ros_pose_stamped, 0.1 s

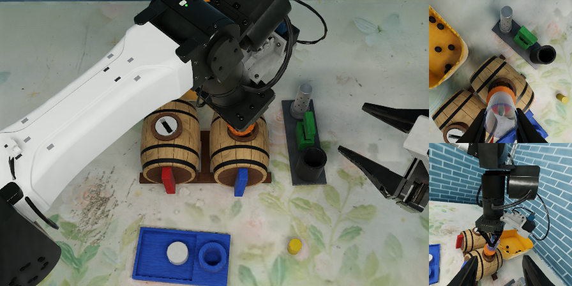R 249 -156 300, 55 84 -4, 78 -49 38, 51. L 356 -33 182, 25 -24 -94, -72 -69 -2, 33. Camera 11 4 730, 46 0 -89, 0 -100 0
right_pose: {position: {x: 0.2491, y: -0.1559, z: 0.3000}, orientation: {x: -0.556, y: -0.460, z: -0.661, w: 0.205}}
right_gripper: {position: 0.0506}
left_pose: {position: {x: 0.3557, y: -0.0330, z: 0.1824}, orientation: {x: 0.905, y: -0.388, z: 0.164, w: 0.061}}
left_gripper: {position: 0.0326}

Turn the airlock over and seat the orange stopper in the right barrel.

right_pose: {position: {x: 0.2490, y: -0.1558, z: 0.3001}, orientation: {x: -0.556, y: -0.461, z: -0.661, w: 0.205}}
right_gripper: {position: 0.0512}
left_pose: {position: {x: 0.3580, y: -0.0377, z: 0.1835}, orientation: {x: 0.904, y: -0.389, z: 0.166, w: 0.056}}
left_gripper: {position: 0.0000}
